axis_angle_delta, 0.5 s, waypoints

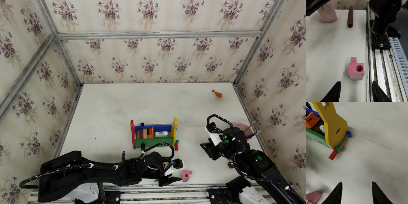R 199 -201 152, 62 37 -69, 50 -86 -1, 46. L 84 -58 98, 8 -86 -50, -100 -9 0, 49. Camera -149 59 875, 64 -2 -77, -2 -100 0

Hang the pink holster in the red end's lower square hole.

right position: 0.0 0.0 0.0; gripper: 4.7
left position: 0.3 -3.7 -3.9; rotation: -0.82 0.39 -0.42 0.2; gripper: 5.0
